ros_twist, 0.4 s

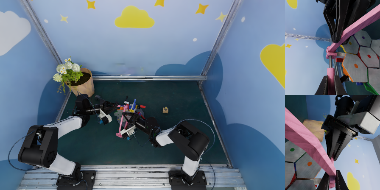R 292 47 207, 52 85 9, -25 5 97, 8. L 344 102 216, 29 -95 -12, -23 6 -97, 12. Camera -122 -54 889, 63 0 -77, 0 -100 0

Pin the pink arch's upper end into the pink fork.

right_twist: {linear: {x: -0.001, y: -0.001, z: 0.000}, angular: {x: 0.00, y: 0.00, z: 0.00}}
right_gripper: {position: 0.000}
left_twist: {linear: {x: -0.005, y: -0.013, z: -0.002}, angular: {x: 0.00, y: 0.00, z: 0.00}}
left_gripper: {position: 0.000}
